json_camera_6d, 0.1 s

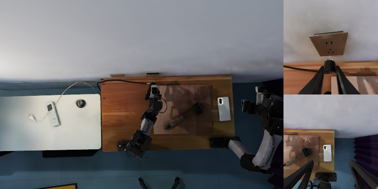R 593 33 1139, 0 -41 91, 100 -4 -1, 92. L 73 -57 1354, 0 -93 37, 100 0 1, 31. Camera 1450, 0 -5 -100
{"right": {"position": [0.593, 0.033, 1.139], "rotation": [-0.044, -0.913, -0.406, 0.999, -0.042, -0.015], "gripper": 0.092}, "left": {"position": [0.073, -0.057, 1.354], "rotation": [0.008, -0.372, -0.928, 1.000, 0.001, 0.008], "gripper": 0.031}}

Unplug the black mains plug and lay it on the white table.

{"right": {"position": [0.593, 0.033, 1.139], "rotation": [-0.044, -0.913, -0.407, 0.999, -0.042, -0.015], "gripper": 0.092}, "left": {"position": [0.071, -0.057, 1.355], "rotation": [-0.005, -0.369, -0.929, 1.000, -0.010, -0.001], "gripper": 0.000}}
